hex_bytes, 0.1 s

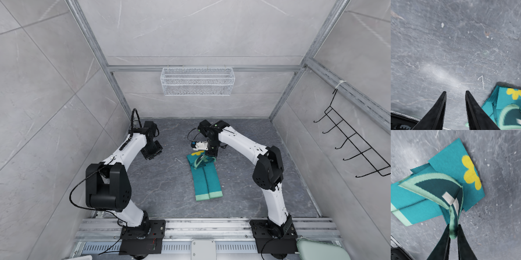R 88 689 390, -5 100 4, 21 -3 98, 11. L -227 688 383, -1 99 14, 79 -8 61, 33. Camera 799, 0 77 64, 100 0 0

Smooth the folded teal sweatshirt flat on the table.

80884F71676A81580BFFF800800800800800800A33
